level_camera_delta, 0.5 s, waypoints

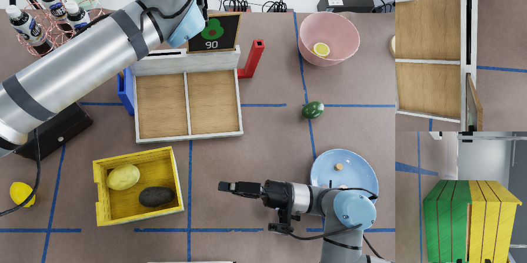R 81 697 83, -99 0 15, 0 -100 0, 29. L 22 516 474, 16 99 2, -9 -1 100, 5. Camera 786, 2 95 33, 100 -2 0

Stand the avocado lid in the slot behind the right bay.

R500500500500500500501 L499499499500500500523
